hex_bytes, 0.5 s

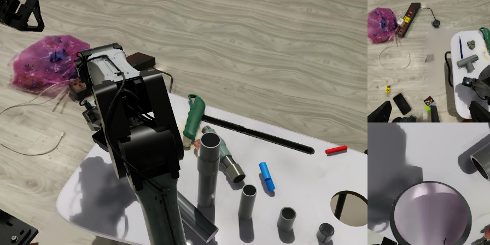R -113 763 574, 15 98 -12, 69 -1 72, 34. L -313 509 712, 25 87 44, 88 -2 -47, 95. Camera 817, 0 75 66, 100 0 0

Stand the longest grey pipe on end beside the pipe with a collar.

71688E4647FCBD3A77FFF800800800800800800000
